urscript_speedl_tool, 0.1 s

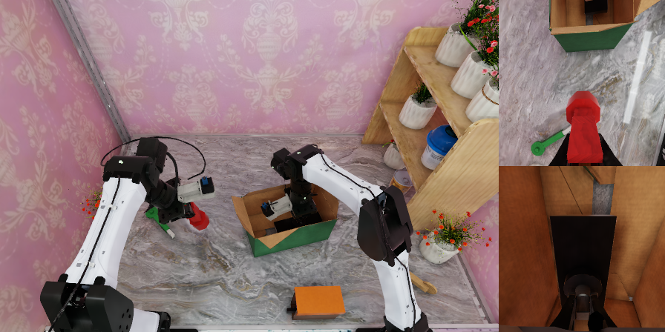R 150 807 444, 8 99 -12, -24 13 96, 16. L -157 669 386, 39 91 17, 24 7 -97, 22. Camera 891, 0 78 62, 100 0 0

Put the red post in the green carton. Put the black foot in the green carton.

speedl(in_tool([-0.006, 0.009, 0.053, 0.09, 0.00, -0.01]), a=5) # right
rq_move(255) # right
speedl(in_tool([0.000, 0.000, 0.000, 0.00, 0.00, 0.00]), a=5) # left
rq_move(224) # left
